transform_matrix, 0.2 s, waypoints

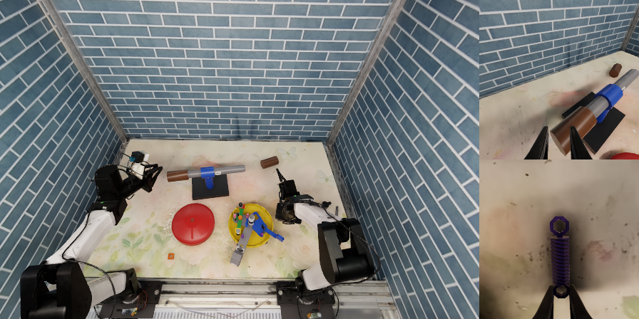R 279 -273 18, 24 -6 -97, -23 -97 0, 15. L 379 245 232, 83 -49 -27, -51 -86 1, 20. Camera -108 -59 899, 63 -1 -78, 0 -100 2
right matrix: 0.942 -0.232 0.241 0.279 -0.225 -0.973 -0.057 -0.273 0.248 -0.001 -0.969 0.018; gripper: 0.015
left matrix: 0.240 -0.505 0.829 0.379 -0.124 -0.863 -0.490 0.245 0.963 0.015 -0.269 0.232; gripper: 0.020

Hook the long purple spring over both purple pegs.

right matrix: 0.942 -0.232 0.241 0.279 -0.224 -0.973 -0.059 -0.273 0.248 0.002 -0.969 0.036; gripper: 0.000
left matrix: 0.236 -0.515 0.824 0.378 -0.119 -0.857 -0.501 0.244 0.965 0.020 -0.263 0.232; gripper: 0.022
